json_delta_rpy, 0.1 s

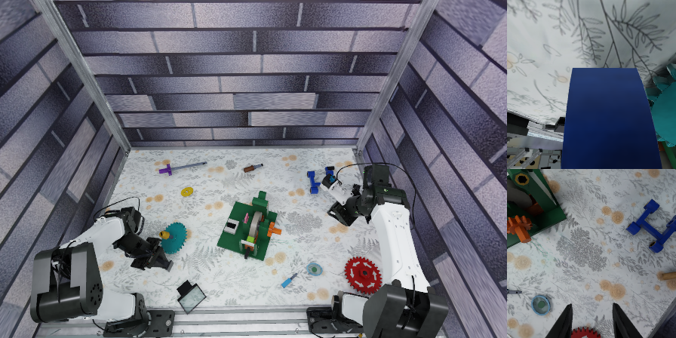R 280 -307 207, 41 28 -86, 66 -75 7, 40. L 166 264 53, -14 -46 -87, 95 -32 2, 18. Camera -115 -36 903, 63 -1 -78, -2 -100 0

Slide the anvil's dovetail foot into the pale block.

{"left": {"position": {"x": 0.6, "y": -0.2, "z": 0.3}, "grip": 0.00}}
